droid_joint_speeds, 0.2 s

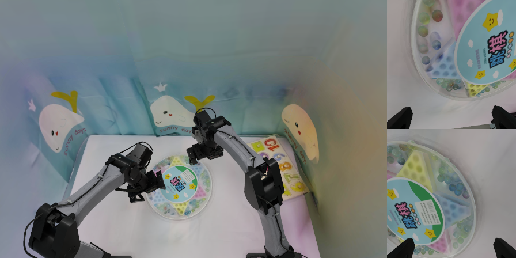R joints 29 125 114 -72 -12 7, 377 -56 100, -1 25 -97, 38 -90 -23, 92. L joints -28 90 67 -61 17 -49, 240 135 100, -4 -29 -96, 35 -90 26, 92. Camera -81 -38 984, 57 1 -82, -1 -100 -2

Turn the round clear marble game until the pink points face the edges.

[-0.01, 0.01, -0.01, 0.02, -0.01, -0.01, 0.00, 0.00, -0.01, -0.03, 0.02, 0.00, 0.01, 0.00]
